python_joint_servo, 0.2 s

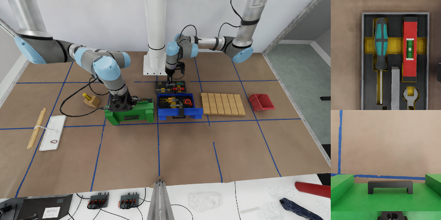R joints 48 -46 96 -106 120 50, 554 -174 211, 0 0 -100, 3 -100 0, 32. L joints -17 -123 -110 -82 -102 -169, 264 97 82, 0 0 -100, 100 0 0, 31. Camera 856 -3 807, -42 7 -91, 6 100 5
right.servo_j([0.841, -0.807, 1.677, -1.856, 2.094, 0.870])
right.gripper.move(0.032)
left.servo_j([-0.289, -2.141, -1.928, -1.431, -1.779, -2.951])
left.gripper.move(0.031)

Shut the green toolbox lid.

right.servo_j([0.777, -0.890, 1.825, -1.896, 2.060, 0.930])
right.gripper.move(0.000)
